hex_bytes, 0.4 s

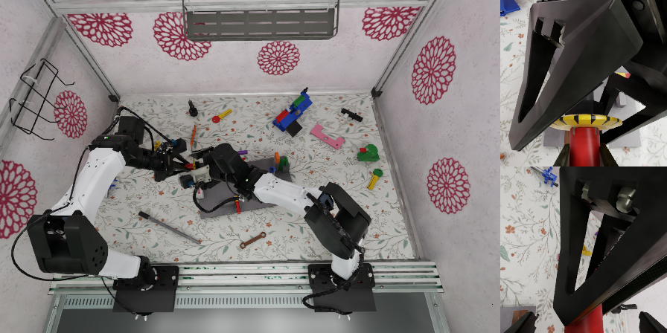R -191 724 358, -84 39 37, -6 -75 66, 72. L -209 717 348, 73 68 12, 19 -3 -98, 21. Camera 905, -1 90 44, 100 2 0

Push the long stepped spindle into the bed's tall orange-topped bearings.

7FC8017E58057FF8043518097F580381F7EB807FFF
